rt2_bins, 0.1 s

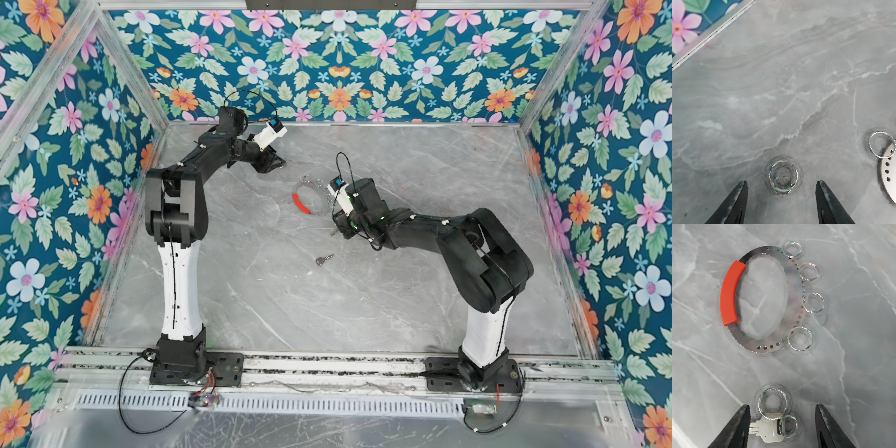R 381 -13 44, 54 44 -72, 63 -78 0, 42. L 575 180 43, 43 -54 -72, -78 -63 0, 45. Camera -117 -24 879, 49 3 -87, 2 -100 -2

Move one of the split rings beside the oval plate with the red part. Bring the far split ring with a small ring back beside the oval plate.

0 128 128 128 128 128 128 141 128 128 128 128 128 128 132
